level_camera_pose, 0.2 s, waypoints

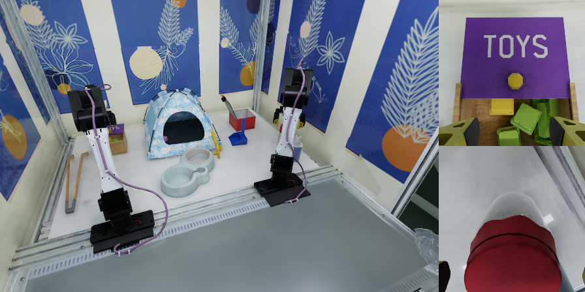R 342 542 1012, 2 100 6, 96 0 -26, 92. L -558 533 1005, -21 77 60, 94 0 33, 50. Camera 670, 0 55 84, 100 0 0
R585635503502600506596500474092 L360633501479577560594500533050

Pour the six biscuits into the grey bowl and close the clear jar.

R585636503502600506596500474093 L360635504480577560594499533049
